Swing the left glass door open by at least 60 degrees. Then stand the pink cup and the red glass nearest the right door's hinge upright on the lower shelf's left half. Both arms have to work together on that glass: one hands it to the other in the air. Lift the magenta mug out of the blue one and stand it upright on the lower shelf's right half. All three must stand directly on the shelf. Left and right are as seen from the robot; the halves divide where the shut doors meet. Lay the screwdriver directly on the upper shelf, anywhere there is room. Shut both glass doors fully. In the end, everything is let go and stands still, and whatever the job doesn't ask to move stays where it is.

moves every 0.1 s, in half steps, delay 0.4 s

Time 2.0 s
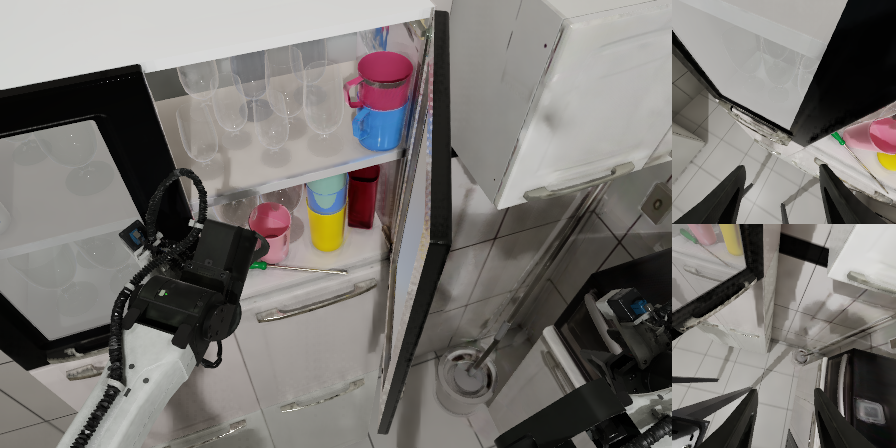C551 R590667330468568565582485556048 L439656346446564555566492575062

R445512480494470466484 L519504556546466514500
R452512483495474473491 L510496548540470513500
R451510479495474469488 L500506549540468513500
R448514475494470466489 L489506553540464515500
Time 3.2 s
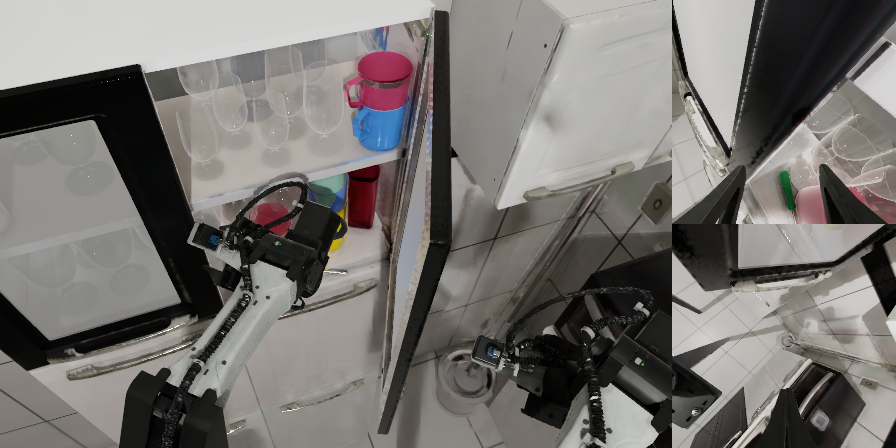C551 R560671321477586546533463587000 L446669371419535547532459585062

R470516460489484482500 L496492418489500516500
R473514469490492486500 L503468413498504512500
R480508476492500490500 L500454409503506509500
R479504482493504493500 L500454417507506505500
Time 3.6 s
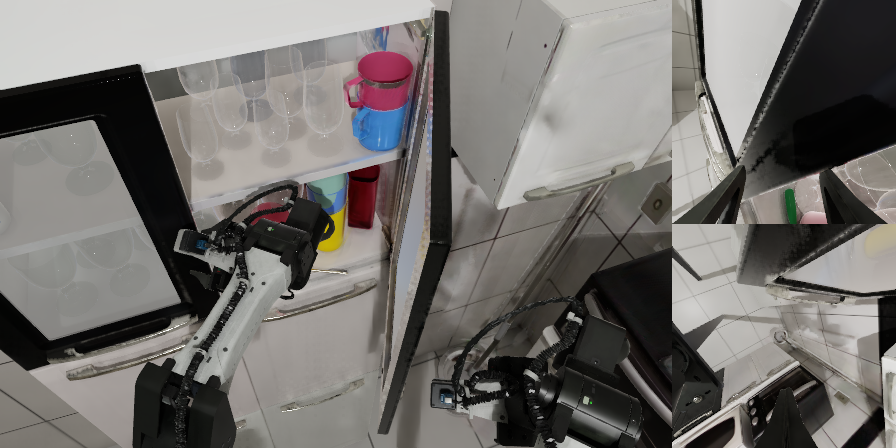C551 R550673315482590540502460591000 L441672368414535538522459589062

R482500487497512495500 L498460416509508506500
R483498491498516498500 L497464414509510506500
R485494495502520498500 L494468410509510506506
R486492498506522501500 L492468409509512506506
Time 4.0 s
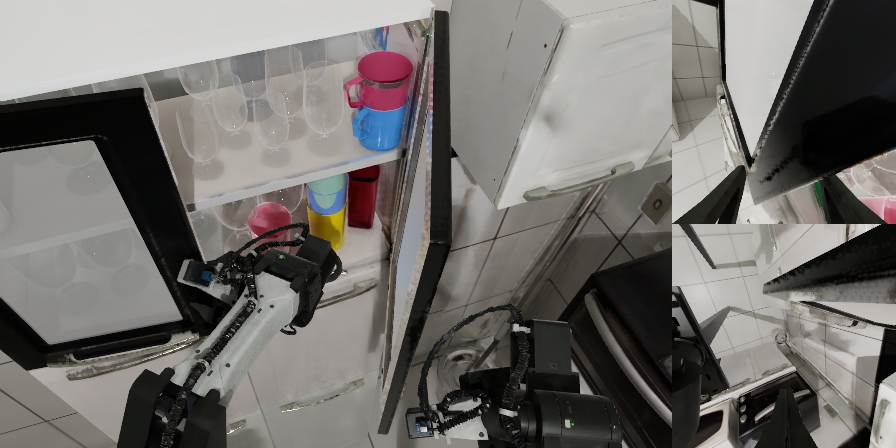C551 R542675311482593533486464592000 L443674355414535538526466590062

R496490501508522501500 L491470434509508506500
R497488504510526502500 L491472434507510505500
R495488505510524502500 L488474429507510507500
R491488505512518502500 L486478429505510507500
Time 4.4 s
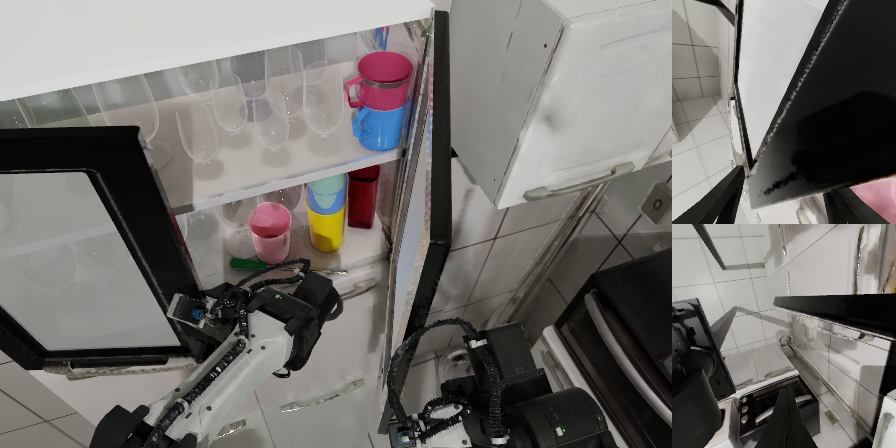C551 R537676308482594529482468593000 L443674341417535543531465588066

R495486507511522504500 L485476424505510505507
R494486509513524504500 L479478421506510503507
R493486507513522506500 L478482417504512503500
R490486508513522506500 L472482414502512498500
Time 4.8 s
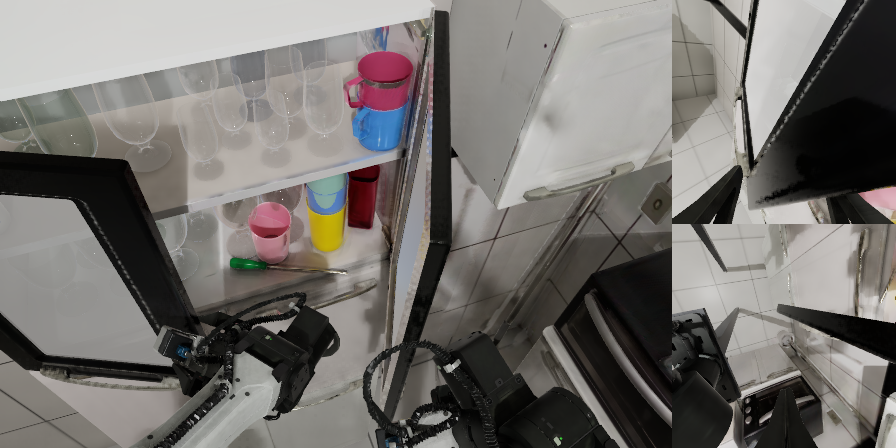C551 R534676306483594529484469594000 L442673330420535548535463586068

R492486509513524506500 L468484415501510494500
R492486511511522506500 L469488421499508494500
R490488510511524504500 L465492419494508491507
R486488512513526504500 L462498414488508488507
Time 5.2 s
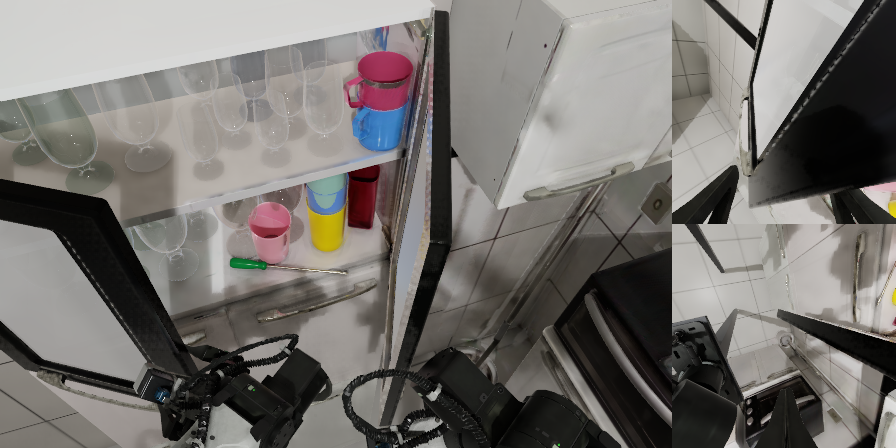C551 R531675304483594531486467593000 L440672318423535554540461583075

R486486512513522504500 L464502418483508491500
R483484515515528507500 L456502415480506488500
R479484517517530507500 L451506410476506488500
R475482516517524507500 L454508417473506491500
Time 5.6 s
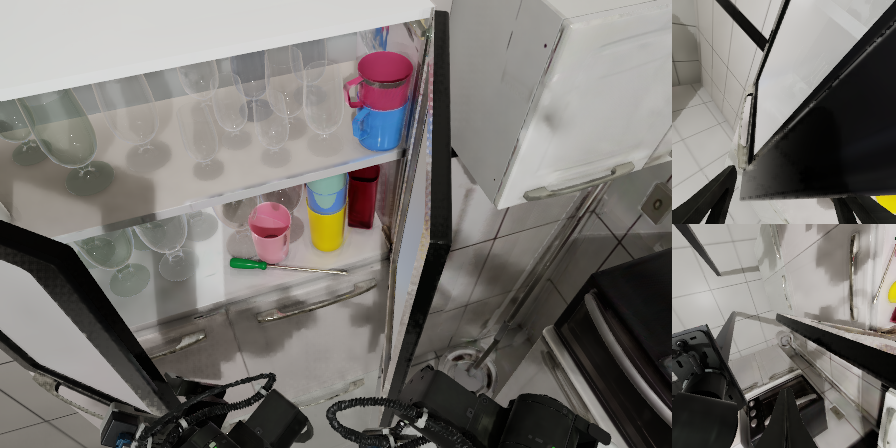C551 R529675303483593533490465593000 L437671309429539558541455580078

R470480521521528510500 L446508411471502491506
R465478524524530512500 L443510409467500490506
R459476523524528512500 L439514406465498490500
R448474528530534513500 L432510401467490490500
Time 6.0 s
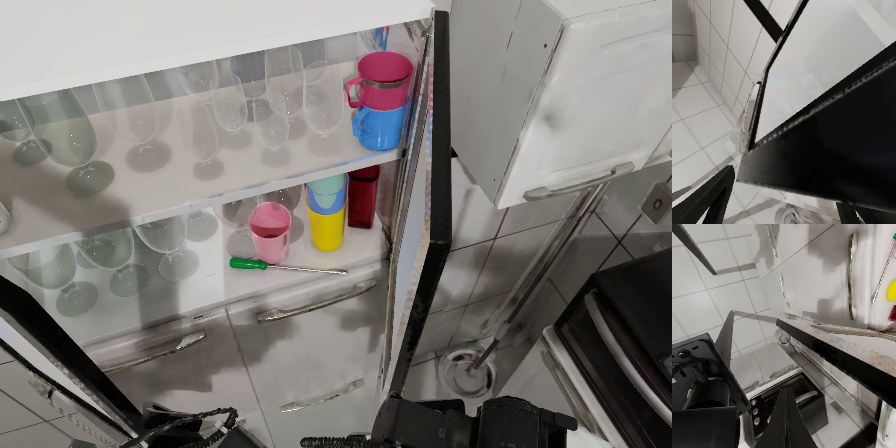C551 R525676302487592536493463593000 L432670297439551561536449578081

R439472534536538516500 L430510398467484490500
R439472534535534518500 L442508413469486491500
R441472545541538521500 L442502415475478494500
R442470553545540522500 L443498417481472495500
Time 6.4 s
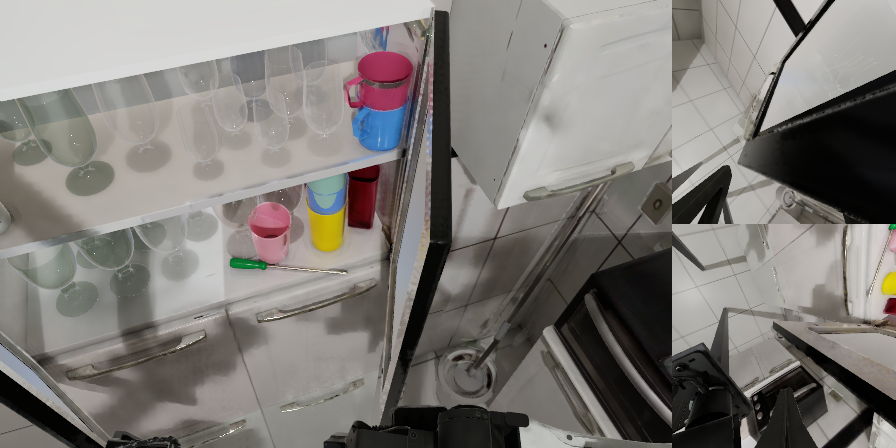C551 R521677302493591542499458591000 L426670286446562557528450582087

R452468563549542521500 L437496418485466503500
R464468569553542520500 L433494419488462510500
R487466575553542520500 L431494429490466521500
R502464580554544518500 L429496439493468529500
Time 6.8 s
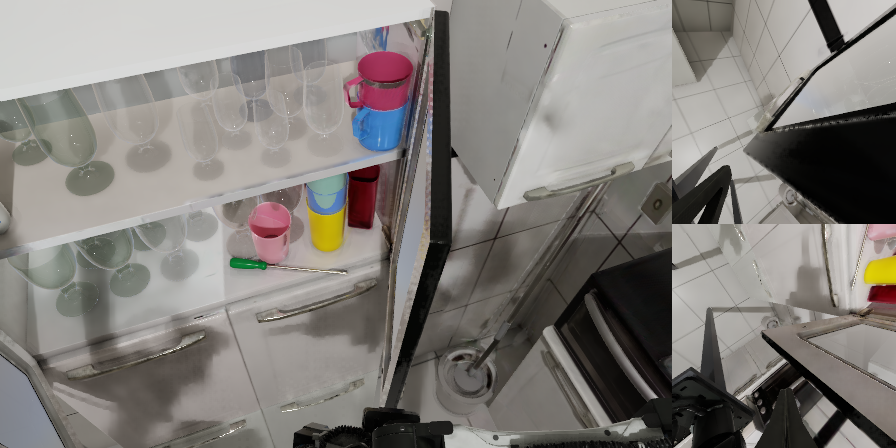C551 R515678304502586551508449586000 L417671276445570545514454588087

R528466572549542519500 L429502451498472536500
R548470559546540518500 L427496465503474543500
R572476539537534521500 L447488480502484535500
R589480526529530521500 L467480494499492526500
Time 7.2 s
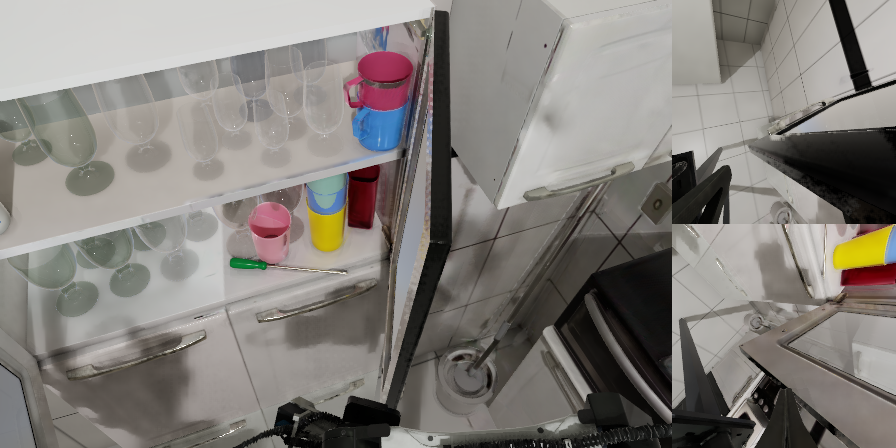C551 R511678312514574566525433570000 L406671264434570527491456589087

R590476518521524518500 L481476503499500518500
R592474520518524513500 L486482498498500514500
R595476523516526511500 L489488494496498511500
R595480523515524509500 L491490492496498510500
